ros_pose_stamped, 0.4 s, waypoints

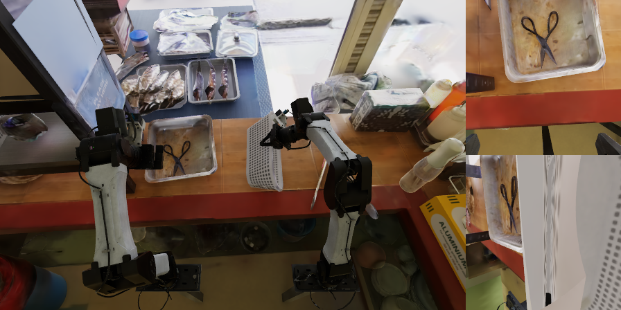R 437 -69 162, 14 76 -64, 4 -65 -76, 3. L 276 302 308, 49 0 -87, 0 -100 0, 95. Camera -130 33 923, 56 1 -83, 0 -100 -1
right_pose: {position: {x: 0.4371, y: -0.0688, z: 0.1623}, orientation: {x: -0.905, y: 0.013, z: -0.073, w: 0.418}}
right_gripper: {position: 0.0029}
left_pose: {position: {x: 0.2757, y: 0.3024, z: 0.3075}, orientation: {x: 0.967, y: 0.000, z: 0.255, w: 0.000}}
left_gripper: {position: 0.0946}

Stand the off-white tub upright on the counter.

right_pose: {position: {x: 0.4075, y: -0.0698, z: 0.1952}, orientation: {x: -0.914, y: -0.166, z: -0.131, w: 0.347}}
right_gripper: {position: 0.0000}
